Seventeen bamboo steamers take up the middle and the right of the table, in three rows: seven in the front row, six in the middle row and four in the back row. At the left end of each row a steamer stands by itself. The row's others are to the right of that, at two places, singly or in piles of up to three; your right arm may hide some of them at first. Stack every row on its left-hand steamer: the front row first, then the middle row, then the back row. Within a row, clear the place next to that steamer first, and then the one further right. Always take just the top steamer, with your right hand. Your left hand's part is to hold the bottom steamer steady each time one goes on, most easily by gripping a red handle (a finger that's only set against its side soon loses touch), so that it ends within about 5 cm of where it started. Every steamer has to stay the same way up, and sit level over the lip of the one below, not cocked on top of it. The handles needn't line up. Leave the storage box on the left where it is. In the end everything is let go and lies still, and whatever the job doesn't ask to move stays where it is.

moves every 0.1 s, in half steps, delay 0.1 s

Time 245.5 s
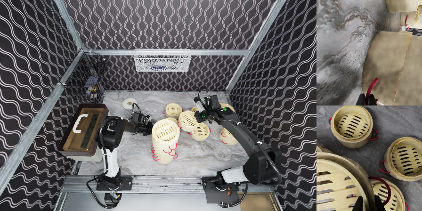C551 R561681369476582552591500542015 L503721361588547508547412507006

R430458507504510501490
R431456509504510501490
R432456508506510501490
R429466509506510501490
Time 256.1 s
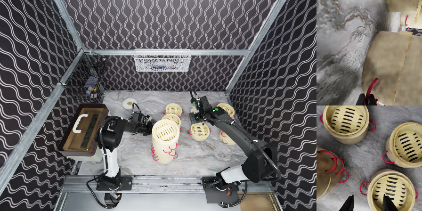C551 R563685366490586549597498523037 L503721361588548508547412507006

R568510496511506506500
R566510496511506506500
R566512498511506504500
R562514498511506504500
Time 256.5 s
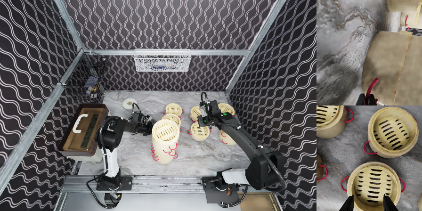C551 R576691363494586550599499515037 L503721361588548508547412507006

R562514498511506504500
R557516499511504504500
R549514501513502504500
R537512504513500504500
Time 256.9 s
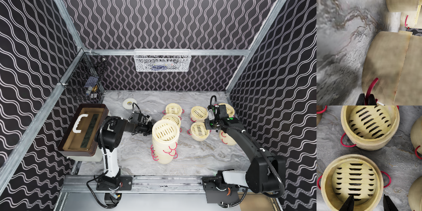C551 R588697361497587550600499507037 L503721361588548508547412507006

R521502507512498502500
R508500511510496502500
R500500510510494502500
R499506508509494503500
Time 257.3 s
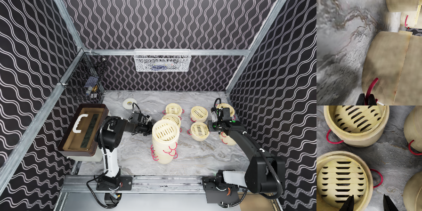C551 R592700361498586551600499505037 L503721361588548508547412507006

R499510506507496503500
R497508509507496503500
R497502509507496503500
R497506509505496503500
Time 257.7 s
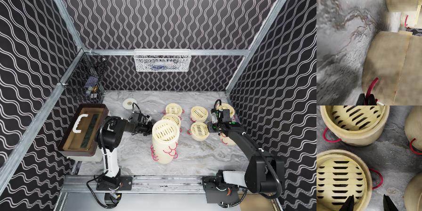C551 R592703360498586551600499505037 L503721361588548508547412507006

R495510507
R495512505
R495506505
R495500507
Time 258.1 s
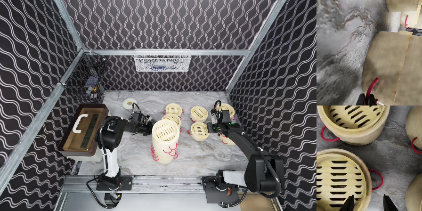C551 R592705360498586550600499505037 L503721361588548508547412507006

R493496509504496501500
R495496507
R495498507
R495496507
R495496507
R495496507
R495496507
R495496507
R495496507
R495496507
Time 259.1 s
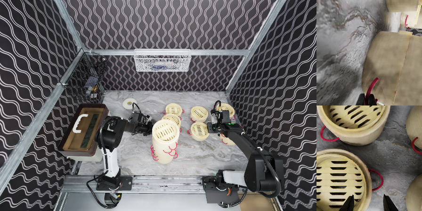C551 R592705360498586551600499505037 L503721361588548508547412507006

R497496505
R496498503
hold
R496498501
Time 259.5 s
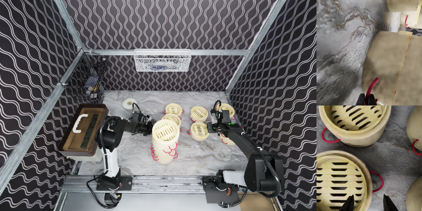C551 R592704361497586552600499506037 L503721361588548508547412507006

R499516508
R500534514
R498548516
R498548516
R499534518
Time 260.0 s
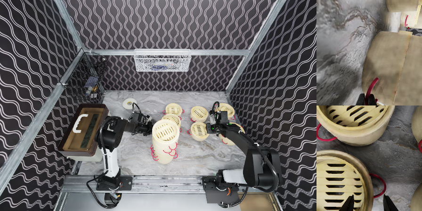C551 R592712362497587549600500506037 L503721361588548508547412507006

R499524520507498503500
R499518518506498501500
R498516514
R500510510
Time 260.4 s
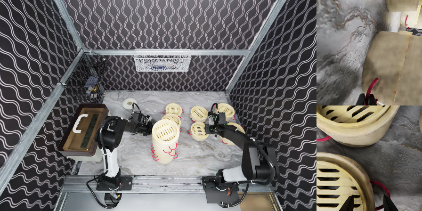C551 R592716364497586551600500507037 L503721361588548508547412507006

R499506506
R499502504502500502462
R498502502500500502462
R500504500500500502481
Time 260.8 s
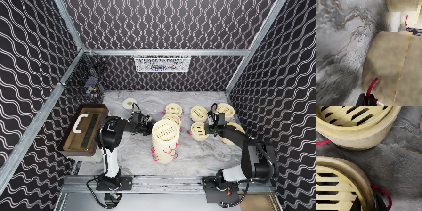C551 R592716366496585553600500507015 L503721361588548508547412507006

R501506496496500501485
R501506496498500500485
R501506496498500500486
R500492498
R500478502500500502490
R499452508504500501490
R500426514506498501490
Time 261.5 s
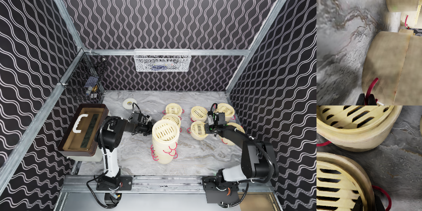C551 R592716365496586551600500507015 L503721361588548508547412507006

R488388516510488502490
R476360516512478502490
R458350502510470502490
R442354491507466503490
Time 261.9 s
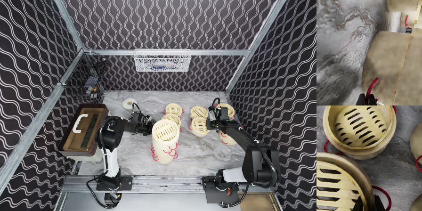C551 R591702368494583555599499512015 L503721361588548508547412507006

R424368479501466504490
R411376473497466505490
R401384475497470505490
R397392475497476505490
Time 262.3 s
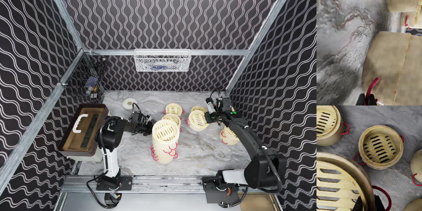C551 R578679369483581556595498531015 L503721361588548508547412507006

R392408482497482505490
R391426487494490503490
R404448493494498501490
R417460497
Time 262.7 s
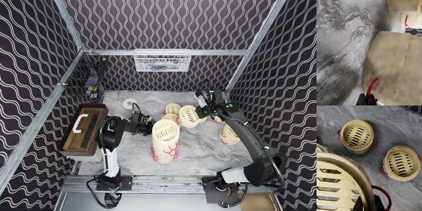C551 R557666368474580554590500544015 L503721361588548508547412507006

R429464501498508500490
R460472502500510502490
R456480505502510502490
R447486508502512502490
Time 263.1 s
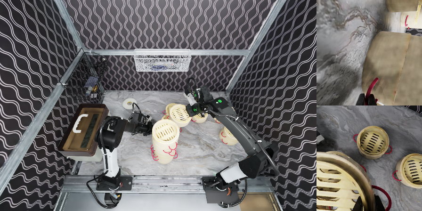C551 R547664368473581552589501545015 L503721361588548508547412507006

R437486512505510503490
R449502512503508504490
R476512514504510501490
R489512518507512503490
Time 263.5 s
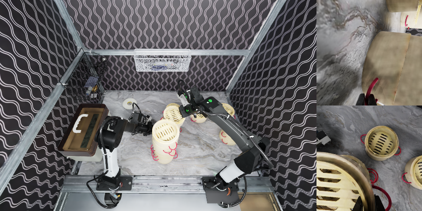C551 R538667368475583550589501545015 L503721361588548508547412507006

R493518517506510501490
R492520513502506502490
R492514513504506501490
R494508513504504501490
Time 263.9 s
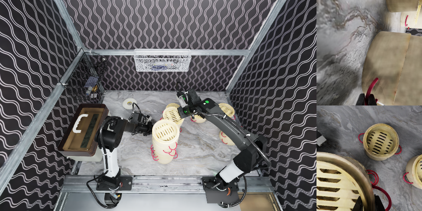C551 R537672369477584550591500542015 L503721361588548508547412507006

R494506511505504503490
R494504511505504503490
R494506511504504501490
R495504509
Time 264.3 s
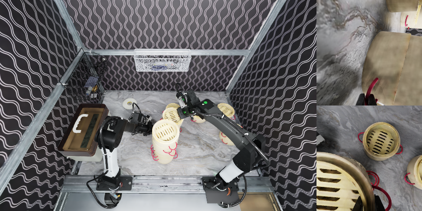C551 R537674370477584550591500542015 L503721361588548508547412507006

R495502509
R495502507
R495498509504504501490
R495496509504504501490
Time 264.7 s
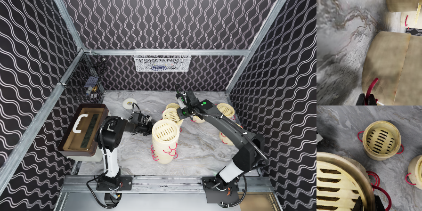C551 R537675370477584549591500542015 L503721361588548508547412507006

R495494509504504501490
R495492507505504503490
R497490507505504503490
R497490507505504503490
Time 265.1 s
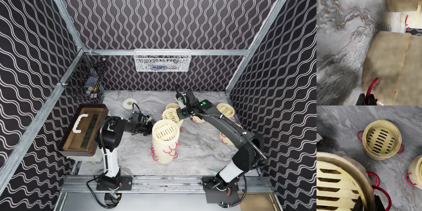C551 R537676370477584549591500542015 L503721361588548508547412507006

R497490507505504503490
R497490507505504503490
R497490507505504503490
R497492507504504501490
R497492505
R498494502
R498494502
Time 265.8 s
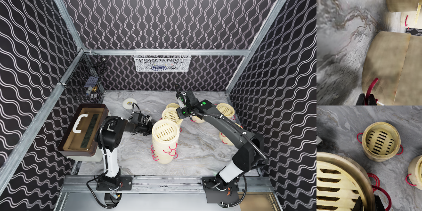C551 R537675371478583550591500541015 L503721361588548508547412507006

R498494502
R498494502
R498494502
R498494502
R498494502
R498494502
R498494502
R498494502
R498494502
R498494502
R498494502
R498496500
hold
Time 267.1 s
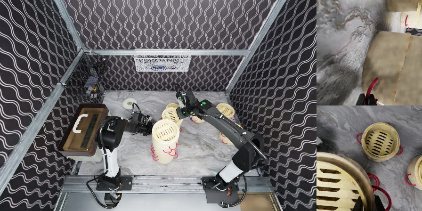C551 R537675371478583551592499540015 L503721361588548508547412507006

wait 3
R500502500
R500506498498500498490
R499510496
R499514496495500497490
R499516496495500495490
R501520494495500495490
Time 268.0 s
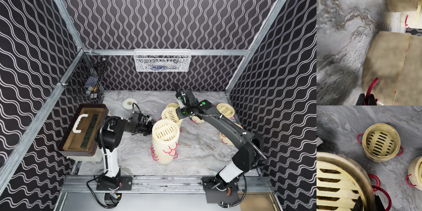C551 R536675371478583551591499540015 L503721361588548508547412507006

R501520496495500495490
R503518495493500495490
R505520495493500495490
R505522495493500495490
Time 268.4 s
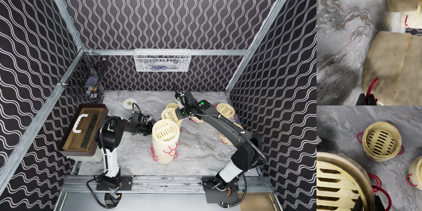C551 R536677371479584550591498541015 L503721361588548508547412507006

R505520495493500495490
R505520495493500495490
R505522495493500495490
R505522495493500495490
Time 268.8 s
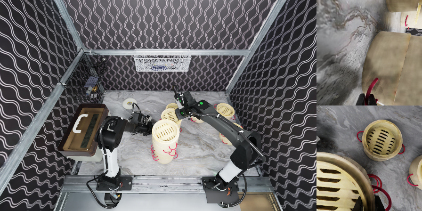C551 R536678371480585549591498541015 L503721361588548508547412507006

R505518493493500495490
R507516493493500495490
R507516493495500497490
R507514493495500497490
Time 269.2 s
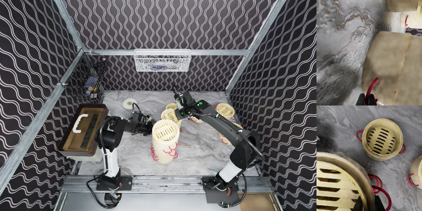C551 R536679371480585549591498540015 L503721361588548508547412507006

R507514493495500497490
R507514493495500497490
R507514493495500497490
R507514493495500497490
R507514493495500497490
R507514493495500497490
R507514493495500497490
R507514493495500497490
R505514493495500497490
R507502493
R507492493500500498490
R509474491502500502490
R511458490507500503490
R509454491507500505490
R509450493509500505490
R506458497509500505490
R504468499507500505490
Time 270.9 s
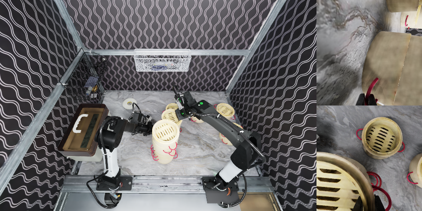C551 R536678370480585549591498540015 L503721361588548508547412507006

R502476502507500503490
R502476502505500503490
R502478502505500503490
R502482502
R500480502
R500480502
R500480502
R500480502
R500480502505500503490
R500480502
R500480502
R500480502
R500480502
R500480502
R500480502
R500480502
R500482500
R498484500
